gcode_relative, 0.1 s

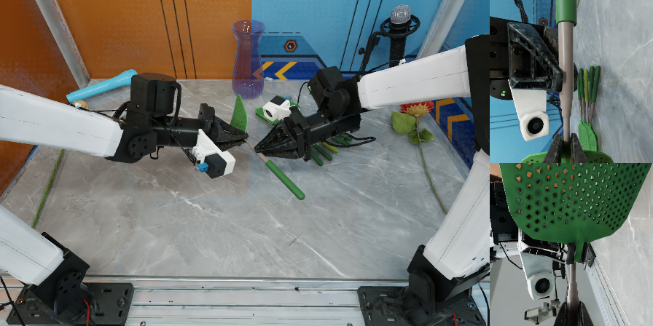R 240 -30 155, -30 93 -22, 12 -19 -97, 9. L 278 12 153, 22 -93 -29, -18 26 -95, 7. Camera -157 -1 541, 68 1 -73, 1 -100 0

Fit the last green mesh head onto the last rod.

T1 G91 G1 X-1.6 Y0.9 Z0.6 A0.2 B0.1 C0.3 S0.0
T2 G91 G1 X-0.9 Y0.6 Z-0.6 A0.0 B0.0 C0.0 S2.6
